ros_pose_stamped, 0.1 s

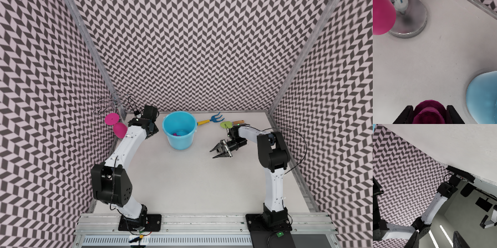R 309 -67 126, -33 91 -23, -77 -40 -49, 36. L 402 302 212, 49 30 -82, 58 -81 5, 34. Camera -102 65 887, 64 2 -77, 0 -100 -2
right_pose: {position: {x: 0.3091, y: -0.0667, z: 0.1256}, orientation: {x: -0.737, y: 0.268, z: 0.399, w: 0.475}}
right_gripper: {position: 0.0357}
left_pose: {position: {x: 0.4022, y: 0.3017, z: 0.2123}, orientation: {x: -0.906, y: -0.296, z: -0.295, w: 0.071}}
left_gripper: {position: 0.0341}

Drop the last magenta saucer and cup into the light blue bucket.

right_pose: {position: {x: 0.3091, y: -0.0667, z: 0.1257}, orientation: {x: -0.737, y: 0.267, z: 0.399, w: 0.475}}
right_gripper: {position: 0.0368}
left_pose: {position: {x: 0.4096, y: 0.2733, z: 0.2142}, orientation: {x: -0.915, y: -0.292, z: -0.264, w: 0.089}}
left_gripper: {position: 0.0276}
